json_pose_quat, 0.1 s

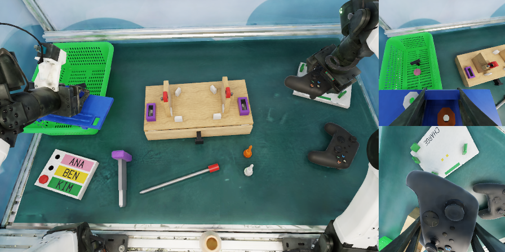R 435 -333 160, 19 1 -98, -82 -56 -16, 74. L 343 317 246, 73 -14 -67, -19 -98 0, 52. Camera 2 6 708, 47 5 -88, 2 -100 -5
{"right": {"position": [0.435, -0.333, 0.160], "rotation": [0.049, -0.878, 0.469, -0.082], "gripper": 0.074}, "left": {"position": [0.343, 0.317, 0.246], "rotation": [0.039, 0.910, -0.085, 0.403], "gripper": 0.052}}

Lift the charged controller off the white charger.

{"right": {"position": [0.426, -0.309, 0.141], "rotation": [0.077, -0.932, 0.347, -0.072], "gripper": 0.063}, "left": {"rotation": [0.040, 0.910, -0.085, 0.404], "gripper": 0.046}}
